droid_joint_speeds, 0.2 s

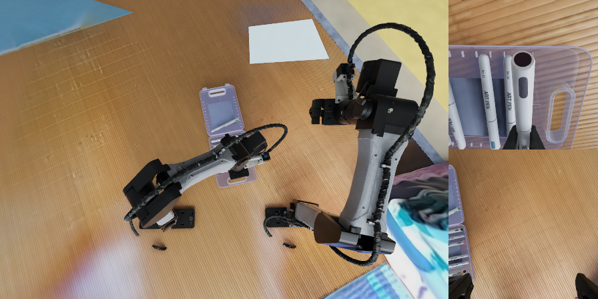R joints -12 77 98 -83 -5 -11, 279 -277 300, 47 -1 -88, 0 -100 1, 93. L joints -56 97 64 -52 0 22, 178 -28 52, 6 -8 -100, -98 -21 -4, 11. Camera -14 19 878, 30 0 -95, -1 -100 0

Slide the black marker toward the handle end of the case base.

[0.00, 0.00, 0.00, 0.00, 0.00, 0.00, 0.00, -0.01, 0.37, 0.01, 0.00, -0.02, 0.01, 0.95]
